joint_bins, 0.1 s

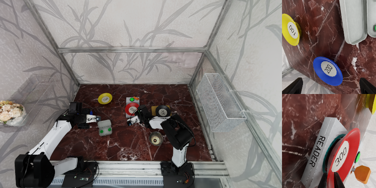R joints 36 106 49 16 0 -91, 377 -41 48, 62 44 -65, 53 38 76, 13. L joints -1 69 48 -38 0 90, 297 302 124, 49 -1 -87, -87 1 -49, 89. Camera -107 -85 905, 63 1 -78, 1 -100 -1

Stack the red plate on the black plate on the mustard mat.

128 128 128 128 128 128 38 128 128 128 128 128 128 247
